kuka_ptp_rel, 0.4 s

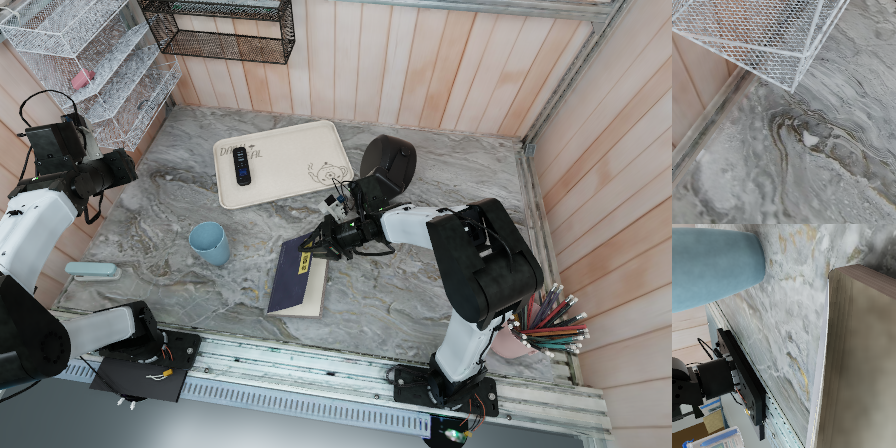R joints 32 103 53 -8 -56 40, 235 11 86, -21 86 -47, 3 -47 -88, 22. L joints 23 64 46 -20 -1 -5, 322 445 195, 72 33 -61, 45 -89 5, 65. Camera -109 -102 760, 53 7 -85, 14 -99 0

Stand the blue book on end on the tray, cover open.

R: PTP_REL {A1 0.54, A2 4.51, A3 7.38, A4 -8.76, A5 0.41, A6 -3.81}
R: GRIP(21.9)
L: GRIP(64.6)
